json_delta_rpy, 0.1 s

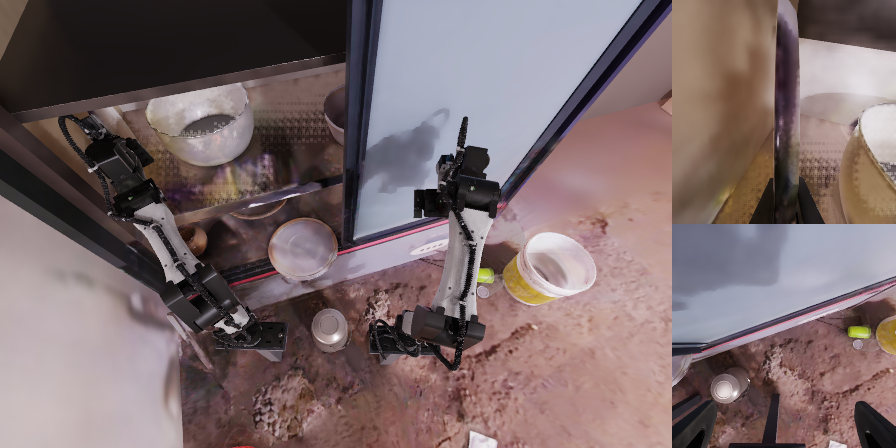R 272 -275 760, 49 -2 -87, -1 -100 1, 94. L 357 517 879, 81 58 -8, 58 -81 11, 12. Camera -173 -33 1393, 52 2 -85, 3 -100 0

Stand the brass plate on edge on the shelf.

{"left": {"position": {"x": -0.5, "y": 2.6, "z": -4.2}, "grip": 0.00}}
